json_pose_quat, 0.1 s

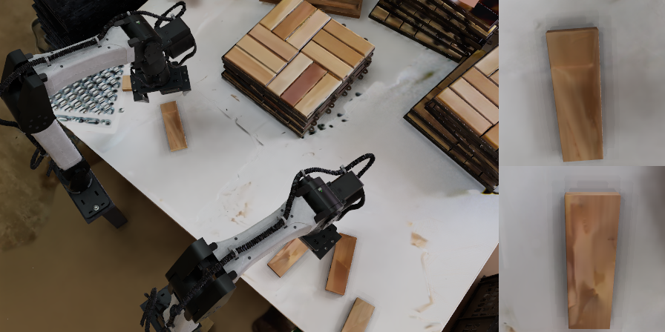R 354 -238 129, 2 2 -100, 14 -99 -2, 89. L 297 235 140, 5 3 -100, 90 -42 3, 88. Camera 112 -355 1125, 22 30 -93, 80 -60 0
{"right": {"position": [0.354, -0.238, 0.129], "rotation": [0.010, -0.998, -0.068, -0.010], "gripper": 0.089}, "left": {"position": [0.297, 0.235, 0.140], "rotation": [0.000, -0.844, -0.536, -0.027], "gripper": 0.088}}

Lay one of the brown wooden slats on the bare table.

{"right": {"position": [0.353, -0.237, 0.129], "rotation": [0.002, -0.998, -0.068, 0.003], "gripper": 0.088}, "left": {"position": [0.293, 0.229, 0.129], "rotation": [0.002, -0.827, -0.563, 0.003]}}
